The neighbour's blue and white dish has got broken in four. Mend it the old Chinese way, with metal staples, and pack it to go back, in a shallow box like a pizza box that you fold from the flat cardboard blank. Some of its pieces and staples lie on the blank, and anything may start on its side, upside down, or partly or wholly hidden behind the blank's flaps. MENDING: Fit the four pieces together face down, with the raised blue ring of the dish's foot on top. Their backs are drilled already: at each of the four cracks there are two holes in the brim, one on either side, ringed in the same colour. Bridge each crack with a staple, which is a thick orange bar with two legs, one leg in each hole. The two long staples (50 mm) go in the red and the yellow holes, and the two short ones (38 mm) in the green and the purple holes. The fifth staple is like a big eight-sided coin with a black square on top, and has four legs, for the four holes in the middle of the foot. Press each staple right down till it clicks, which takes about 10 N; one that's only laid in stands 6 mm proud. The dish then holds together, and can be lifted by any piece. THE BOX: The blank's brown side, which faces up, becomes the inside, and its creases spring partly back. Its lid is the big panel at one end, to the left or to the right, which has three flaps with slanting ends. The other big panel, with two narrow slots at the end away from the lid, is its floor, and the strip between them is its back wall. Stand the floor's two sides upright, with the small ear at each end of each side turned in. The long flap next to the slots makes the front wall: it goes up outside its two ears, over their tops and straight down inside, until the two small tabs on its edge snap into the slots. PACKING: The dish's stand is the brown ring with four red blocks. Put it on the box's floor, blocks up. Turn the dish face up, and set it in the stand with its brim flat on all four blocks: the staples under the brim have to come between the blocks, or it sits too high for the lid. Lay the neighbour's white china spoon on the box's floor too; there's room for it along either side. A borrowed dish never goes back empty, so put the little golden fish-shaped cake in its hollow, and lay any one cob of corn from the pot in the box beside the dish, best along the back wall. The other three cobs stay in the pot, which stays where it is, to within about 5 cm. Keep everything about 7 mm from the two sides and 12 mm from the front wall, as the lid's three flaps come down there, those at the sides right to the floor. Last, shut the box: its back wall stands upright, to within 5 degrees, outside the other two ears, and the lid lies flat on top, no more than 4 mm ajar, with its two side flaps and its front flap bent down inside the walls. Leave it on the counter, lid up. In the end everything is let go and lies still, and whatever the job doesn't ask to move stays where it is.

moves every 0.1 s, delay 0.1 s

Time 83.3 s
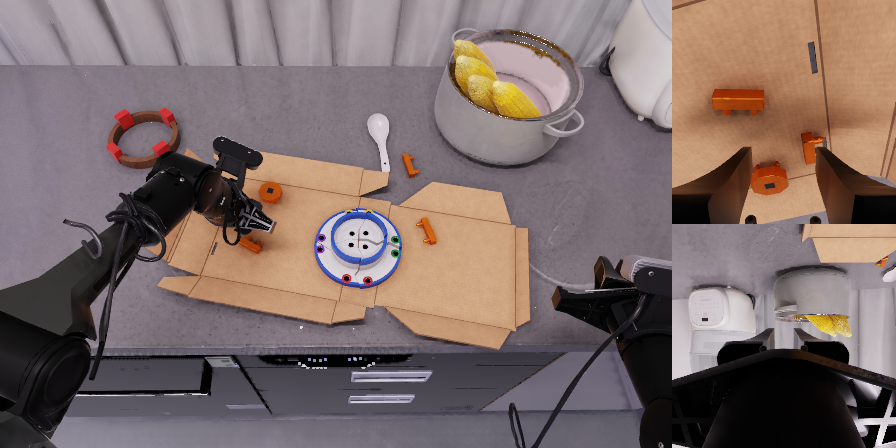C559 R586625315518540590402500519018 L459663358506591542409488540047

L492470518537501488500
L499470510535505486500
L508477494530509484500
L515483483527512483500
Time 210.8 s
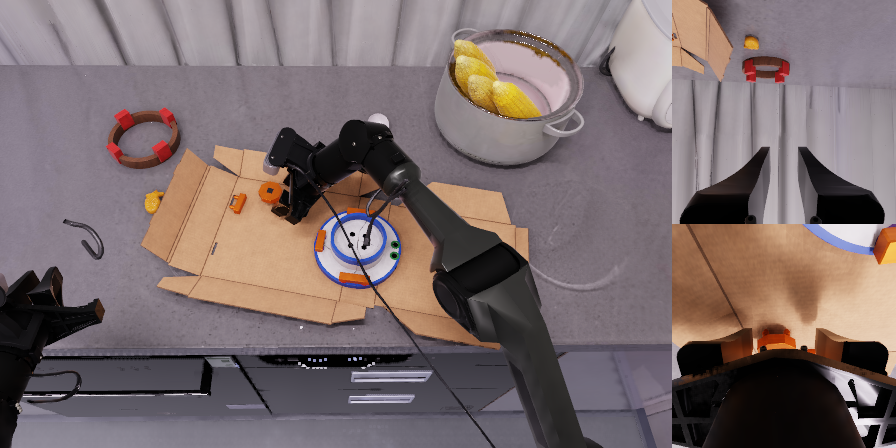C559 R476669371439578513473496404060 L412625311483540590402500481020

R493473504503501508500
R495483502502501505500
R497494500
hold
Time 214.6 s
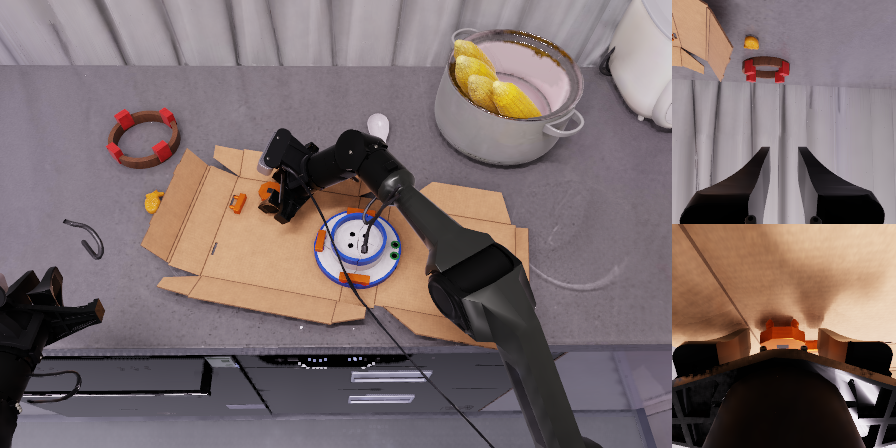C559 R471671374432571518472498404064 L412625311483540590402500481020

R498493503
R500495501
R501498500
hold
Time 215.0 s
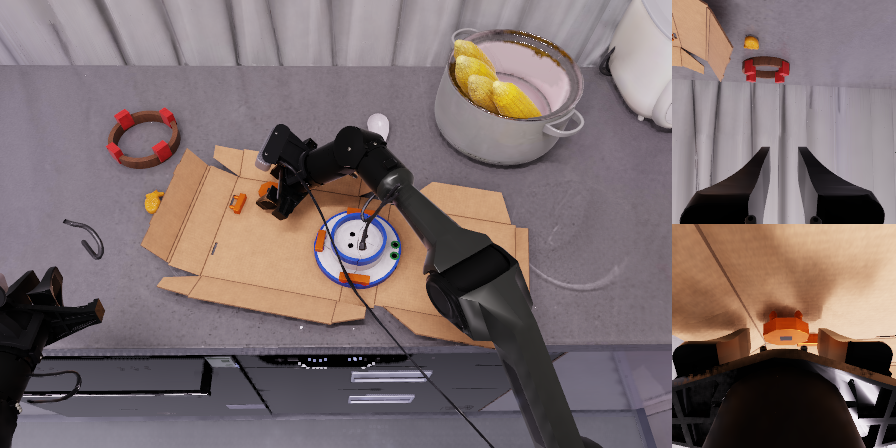C559 R470669375432571519471498404064 L412625311483540590402500481020

hold
R501499499
R501498499
hold
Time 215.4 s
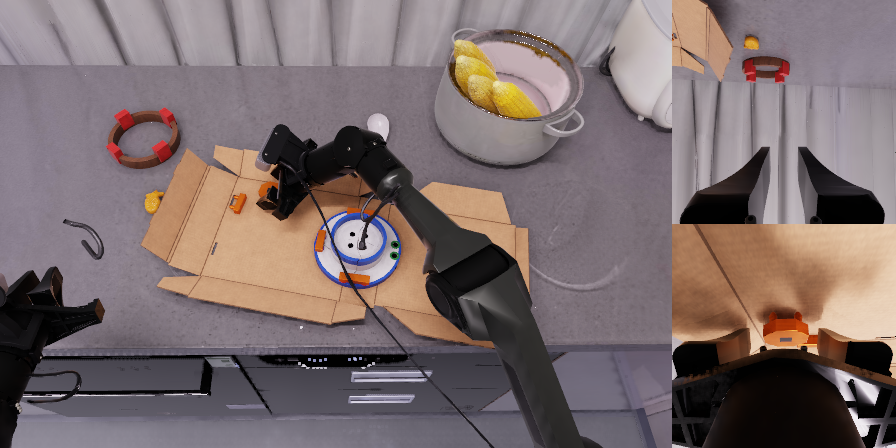C559 R470670375432571519472498404064 L412625311483540590402500481020

hold
R500498500
R500498500
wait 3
R500499500501500500460
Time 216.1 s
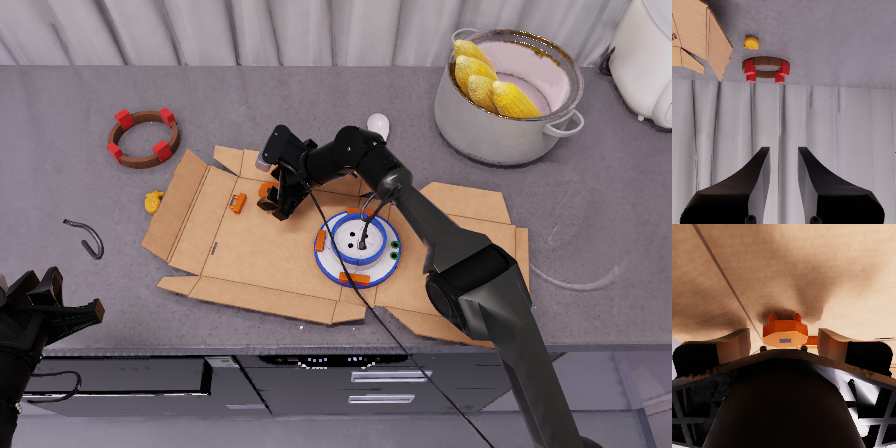C559 R470670375432571518472498404064 L412625311483540590402500481020

R500499500501500500460
R500499501500500500460
R500501501500500500461
R500501500500500500462
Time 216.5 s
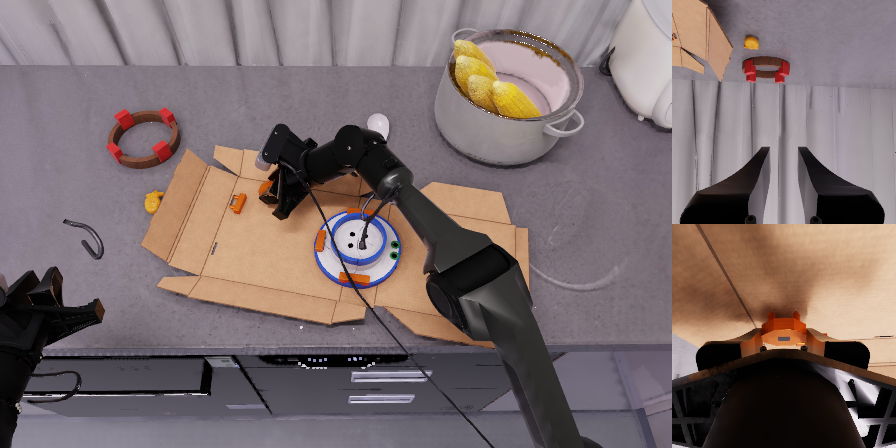C559 R470669375432571518472498404040 L412625311483540590402500481020

R500501500500500500462
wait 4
R500492501
R501482502501500501490
R515469497502498500490
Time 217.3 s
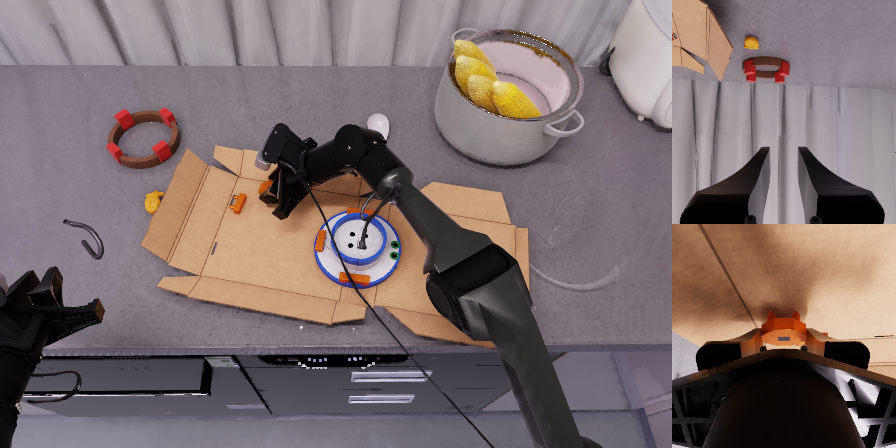C559 R470668375432571519472498404040 L412625311483540590402500481020

R530459493503496500490
R549454484504494499490
R562454478505494500490
R564466467503494500490
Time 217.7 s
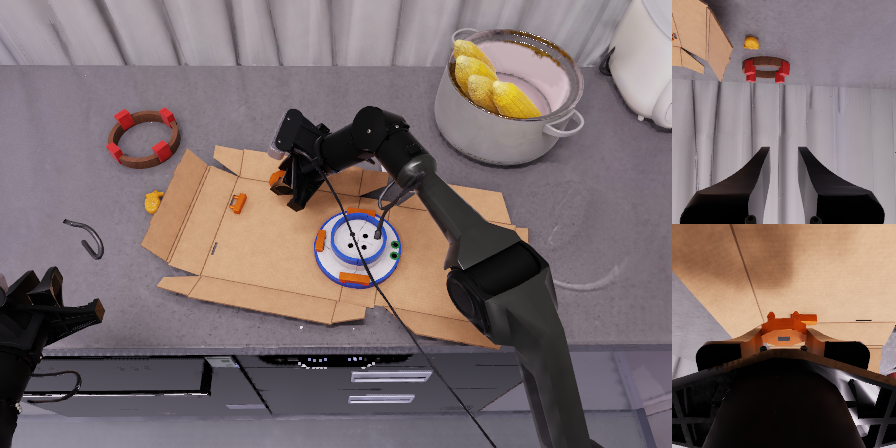C559 R479656371432571518476502403040 L412625311483540590402500481020

R561479459501493500490
R551493454498493500490
R544503452496494500490
R533508458494495501490
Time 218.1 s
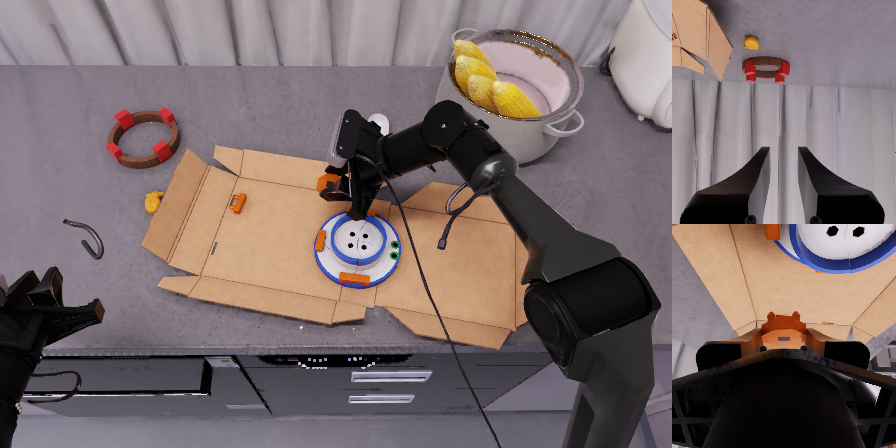C559 R501646357431571516483506402040 L412625311483540590402500481020

R525511463494496501490
R516511474494497501490
R510511481494497501490
R504511489494498502490
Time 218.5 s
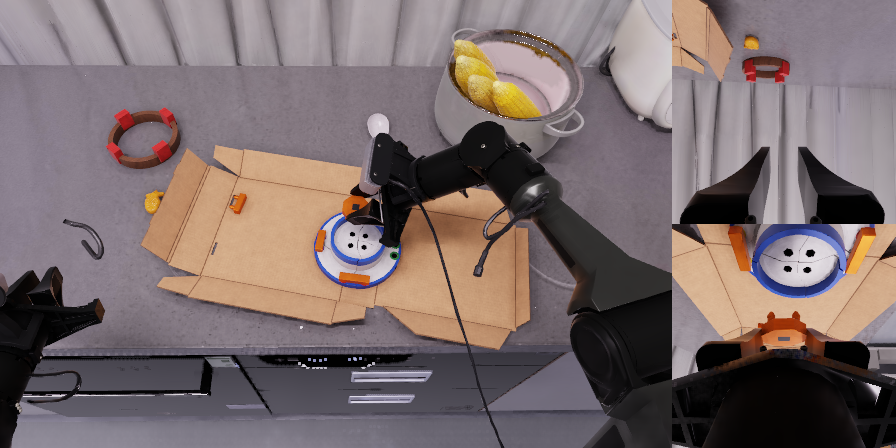C559 R508646349431571515485506401040 L412625311483540590402500481020

R502511493494499502490
R500516494494499501490
R500520496494499501490
R500527497494499501490
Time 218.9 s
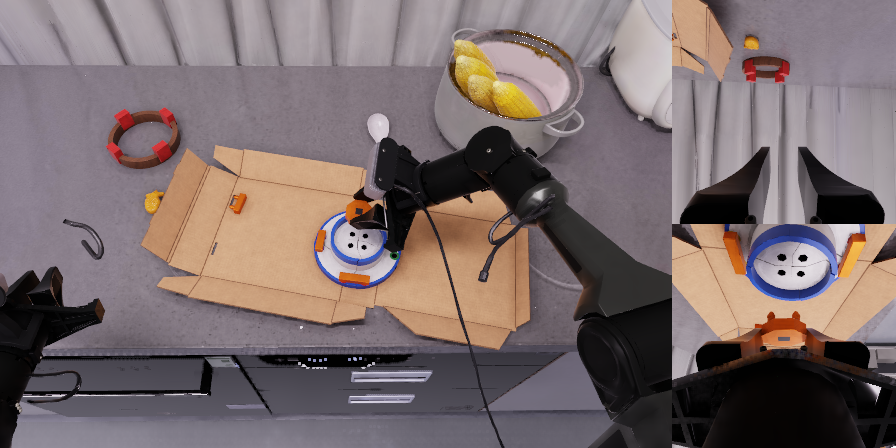C559 R508646348431571514486505401040 L412625311483540590402500481020

R499530497494499501490
R498534497493499501490
R497537496493499501490
R497535496493499501490
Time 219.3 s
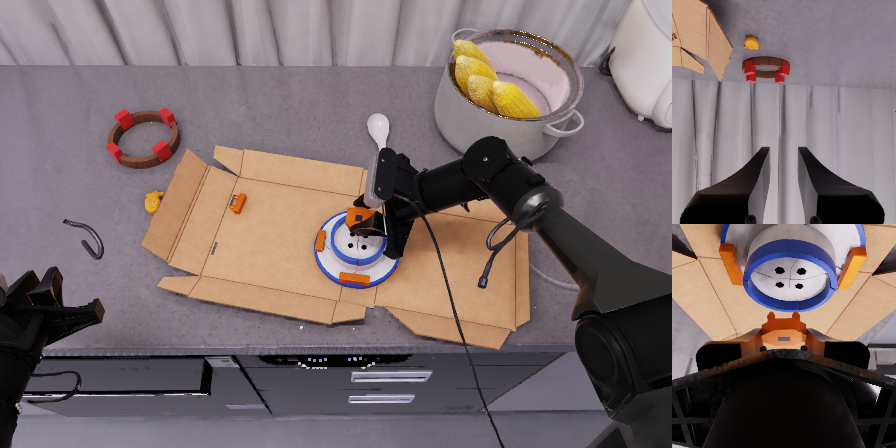C559 R509652348431571514486506401040 L412625311483540590402500481020

R497532496493498501490
R498524496493498501490
R499519495493499501490
R499516494493499501490
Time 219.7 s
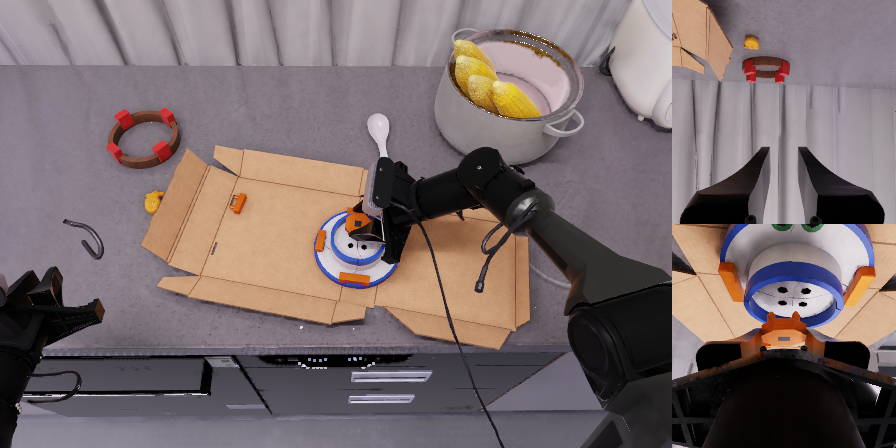C559 R509656349431571515485506401040 L412625311483540590402500481020

R499515494493499501490
R499514493493498501490
R499514493493498501490
R499514493493498501490
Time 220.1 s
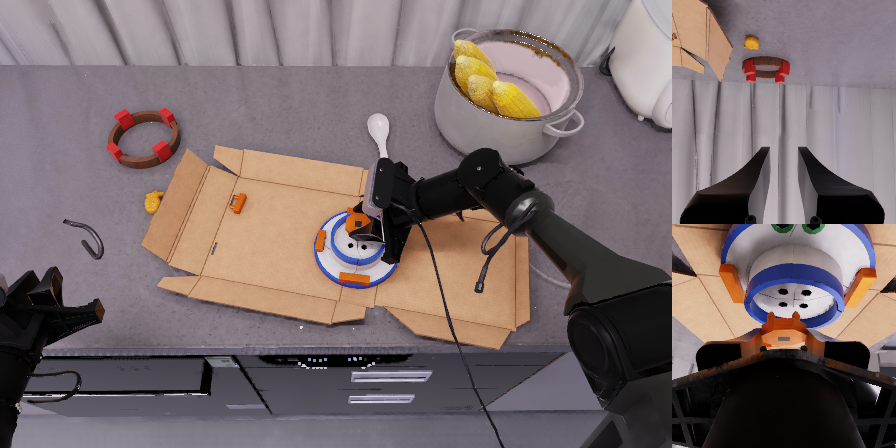C559 R509657349431571515485506401040 L412625311483540590402500481020

R499512493494498501490
R499508495495499501490
R500504497497499501490
R500501498
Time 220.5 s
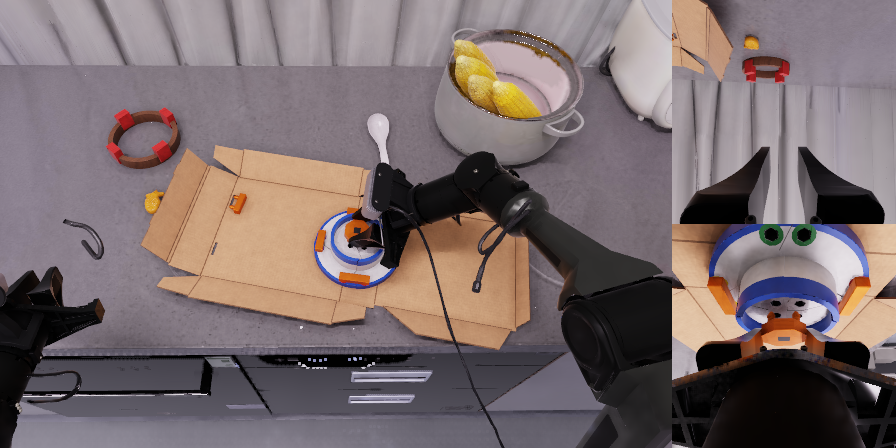C559 R508660347431571511486501401040 L412625311483540590402500481020

hold
hold
hold
hold
